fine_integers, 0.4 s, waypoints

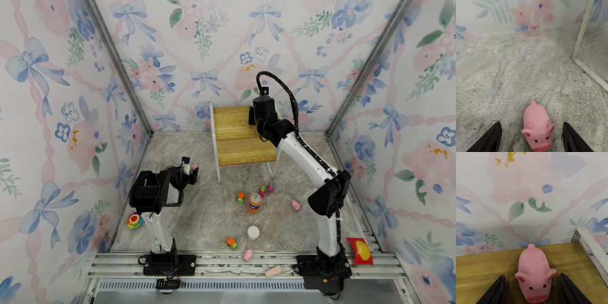R 539 -61 349, 94 -3 -33, -3 -100 1, 53. L 443 270 38, 90 -25 -36, -27 -96 -1, 59. Camera -126 75 878, 63 0 -78, 0 -100 0
53864,-6093,34923,25430,-262,17962,5320,44342,26972,3779,24479,-3436,16883,5882

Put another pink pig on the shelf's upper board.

47831,-5988,40098,25925,764,18253,5392,46005,26284,2063,24489,-3325,16785,5760
